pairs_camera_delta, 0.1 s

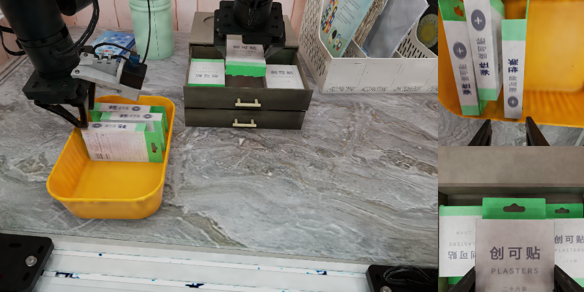R 49 -175 574, -2 37 93, 100 2 1, 71. L -212 -50 480, 3 64 77, 0 77 -64, 35. Camera 397, 3 -73 -69

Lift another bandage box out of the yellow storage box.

R: position x=+0 y=+0 z=+0 rotation rx=+0.1 ry=+0.1 rz=+0.1 grip=-4 | L: position x=+0 y=+0 z=+0 rotation rx=+0.0 ry=+0.1 rz=+0.1 grip=-1
